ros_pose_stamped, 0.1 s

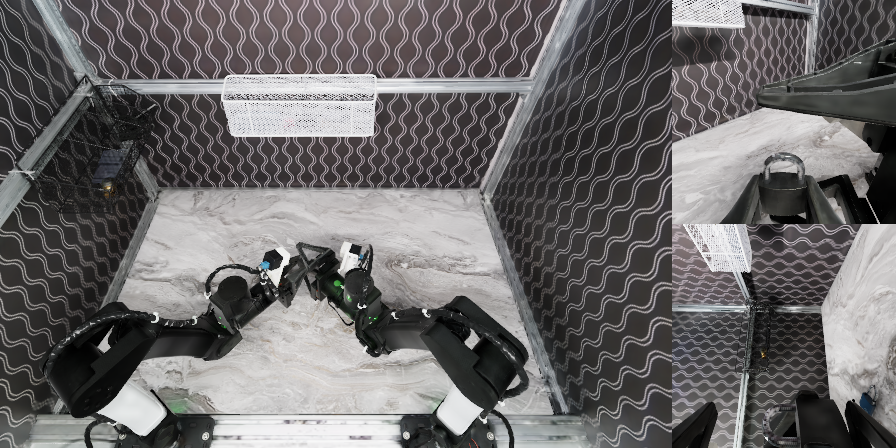R 331 11 202, 71 71 0, 0 0 -100, 92. L 327 21 183, 72 -69 -5, -69 -72 -2, 32. Camera -121 -66 892, 63 0 -78, 0 -100 0
right_pose: {position: {x: 0.3307, y: 0.0115, z: 0.2024}, orientation: {x: -0.652, y: 0.271, z: -0.270, w: 0.654}}
right_gripper: {position: 0.0925}
left_pose: {position: {x: 0.3266, y: 0.0206, z: 0.1831}, orientation: {x: 0.668, y: -0.278, z: 0.643, w: 0.251}}
left_gripper: {position: 0.0320}

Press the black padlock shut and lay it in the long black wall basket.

right_pose: {position: {x: 0.3089, y: -0.0085, z: 0.1959}, orientation: {x: -0.659, y: 0.268, z: -0.267, w: 0.650}}
right_gripper: {position: 0.0935}
left_pose: {position: {x: 0.3262, y: 0.0212, z: 0.1879}, orientation: {x: 0.663, y: -0.276, z: 0.648, w: 0.255}}
left_gripper: {position: 0.0000}
